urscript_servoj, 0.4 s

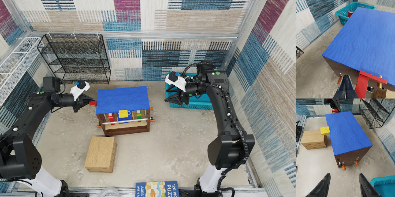R joints 1 100 109 -77 -55 -68, 363 -161 307, 20 82 -54, 98 -21 4, 49. L joints 5 95 81 -43 54 51, 405 206 228, 40 -77 -50, -89 -46 0, 0. Camera -115 -61 876, 63 -1 -78, -2 -100 0
servoj([0.0138, 1.7395, 1.8947, -1.3463, -0.9618, -1.1825]) # right
rq_move(119) # right
servoj([0.0959, 1.6505, 1.4128, -0.7462, 0.9375, 0.8885]) # left
rq_move(255) # left

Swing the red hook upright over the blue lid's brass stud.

servoj([0.0150, 1.7515, 1.8840, -1.3684, -0.9732, -1.1996]) # right
rq_move(117) # right
servoj([0.1251, 1.6231, 1.4100, -0.8107, 0.9423, 0.9261]) # left
rq_move(218) # left
